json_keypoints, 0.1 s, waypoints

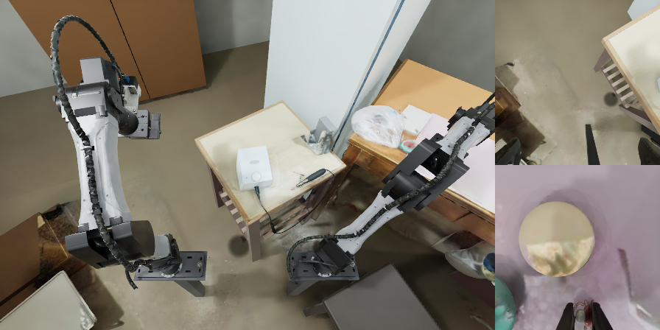R 294 -605 140, 21 -26 -94, -79 -61 -1, 16. L 274 283 308, 48 3 -88, 2 -100 -3, 93. Camera -171 6 835, 54 -1 -84, 0 -100 1
{"right": {"points": [268.7, -573.9, 253.5, 307.9, -593.4, 140.3, 279.3, -615.7, 140.1]}, "left": {"points": [216.3, 278.9, 412.6, 275.2, 226.1, 306.1, 273.4, 339.2, 309.1]}}

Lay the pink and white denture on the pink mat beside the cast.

{"right": {"points": [269.7, -571.1, 249.4, 315.3, -587.6, 136.8, 276.1, -618.6, 136.6]}, "left": {"points": [216.3, 278.9, 412.7, 275.1, 226.0, 306.1, 273.3, 339.1, 309.1]}}
